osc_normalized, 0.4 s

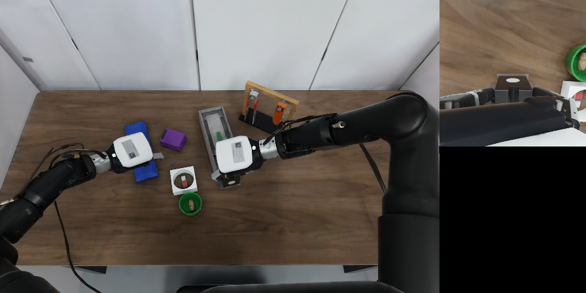R 378 -9 81, -12 -3 -99, -22 98 0, 49, tips -49 123 171, -45 189 168, -39 123 101, -55 122 97, -76 121 92. L 442 252 41, 16 5 -99, 28 -96 0, 86, tips 33 102 180, 32 208 174, 27 120 107, 46 120 106, 66 124 106. Camera 71 40 828, 47 -2 -88, -4 -100 0

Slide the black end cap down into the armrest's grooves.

[-0.002, 0.000, -0.052, 0.000, 0.000, 0.000, 1.00, 0.000, 0.000, 0.000, 0.000, 0.000, 0.000, 0.000, 0.000, 0.000, 0.000, 0.000, 0.000, 0.000, 0.000, 0.000, 0.000, 0.000, 0.000, 0.000, 0.000, 0.000, -0.93, 0.000, 0.000, 0.000, 0.000, 0.000, 0.000, 0.000, 0.000, 0.000, 0.000, 0.000, 0.000, 0.000, 0.000, 0.000]
